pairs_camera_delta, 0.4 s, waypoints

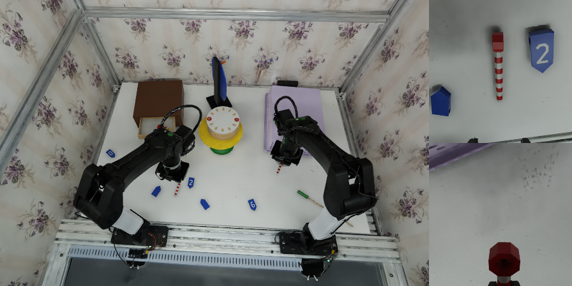R 261 77 947, 2 52 85, 89 38 -26, 8. L -147 136 913, -3 59 80, 96 25 -14, 28. Camera 950, -1 -50 -86

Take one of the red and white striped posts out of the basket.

R: position x=-118 y=+50 z=+11 rotation rx=+2.7 ry=+2.0 rz=+5.3 grip=-8 | L: position x=+0 y=+0 z=+0 rotation rx=+0.1 ry=+0.3 rz=+0.1 grip=-1
